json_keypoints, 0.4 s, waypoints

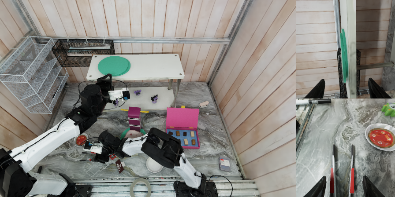R 181 219 32, 1 79 -61, 100 -2 -1, 59. L 413 106 357, 98 -18 -12, -11 4 -99, 69. Camera -118 -57 882, 63 -2 -78, -2 -100 1
{"right": {"points": [179.8, 123.9, 104.6, 141.1, 219.7, 31.9, 220.4, 218.5, 31.2]}, "left": {"points": [295.6, 127.5, 371.0, 407.8, 107.3, 312.9, 417.8, 104.1, 400.9]}}

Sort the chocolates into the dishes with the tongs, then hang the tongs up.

{"right": {"points": [175.7, 141.1, 94.8, 137.4, 237.2, 22.1, 217.1, 235.7, 21.9]}, "left": {"points": [295.6, 127.5, 370.9, 407.7, 107.3, 312.4, 417.8, 104.1, 401.3]}}
